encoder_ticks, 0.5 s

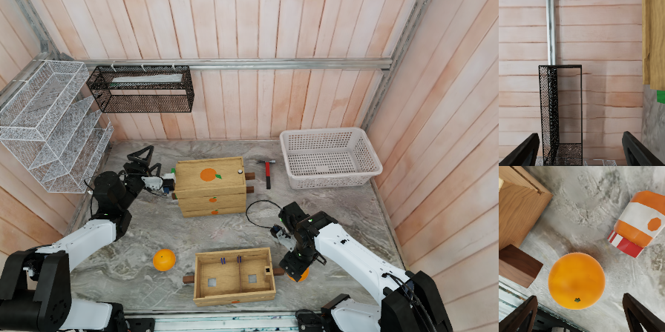R joints 29 70 45 -64 1 -16, 160 -220 73, 2 0 -100, 70 -71 1, 85. L joints -4 82 40 42 17 90, 437 226 251, 93 -36 -1, 0 1 -100, 77. Camera -119 -62 882, 63 -1 -77, -2 -100 0
2377,2845,2560,1320,2056,1868,85,2004,2977,2498,2532,2240,3075,77

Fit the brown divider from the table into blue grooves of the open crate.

2379,2869,2503,1389,2053,1870,86,2004,2977,2498,2532,2240,3075,78
